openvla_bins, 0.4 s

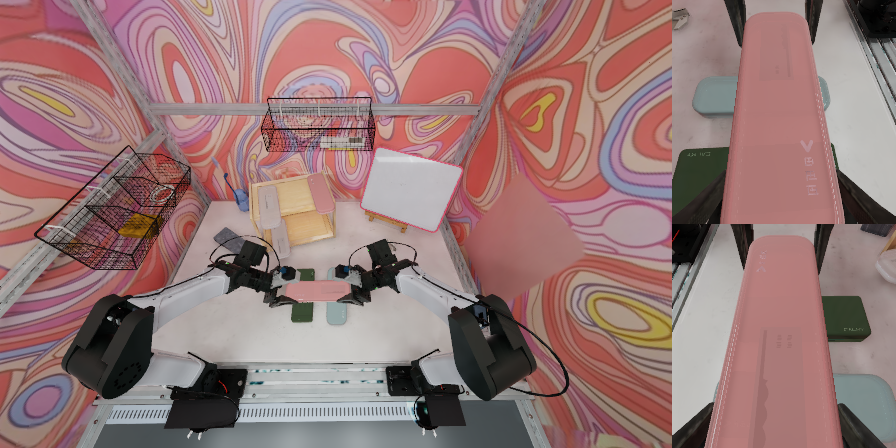R 16 214 712, -79 40 46, -1 -76 65, 67. L -130 217 715, 81 39 44, -2 77 -64, 69. Camera 795, 0 -63 -77

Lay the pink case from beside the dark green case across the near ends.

128 128 128 128 128 128 255 128 128 128 128 128 128 76
